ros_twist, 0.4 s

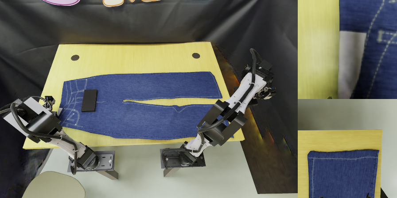R 201 -498 212, -1 -33 -94, -100 -1 1, 39. L 245 472 23, 37 -4 -93, -5 -100 2, 23. Camera -156 -31 877, 51 -3 -86, -4 -100 2

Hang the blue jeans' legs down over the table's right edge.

right_twist: {linear: {x: 0.000, y: 0.000, z: 0.000}, angular: {x: 0.00, y: 0.00, z: 0.00}}
right_gripper: {position: 0.040}
left_twist: {linear: {x: 0.003, y: -0.005, z: 0.003}, angular: {x: 0.03, y: -0.01, z: 0.01}}
left_gripper: {position: 0.000}
